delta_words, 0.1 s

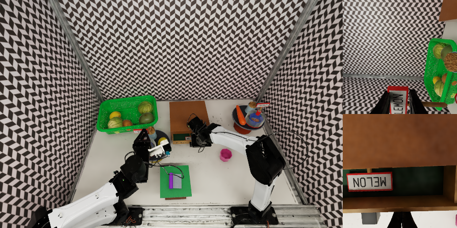R 141 829 460, -1 94 34, 100 1 0, 0. L -127 596 381, -1 -4 100, 1 100 4, 25. Camera 892, -1 77 63, 100 2 0

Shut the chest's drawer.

R up 2 away 27 ccw 1 tipright 1 L close 25
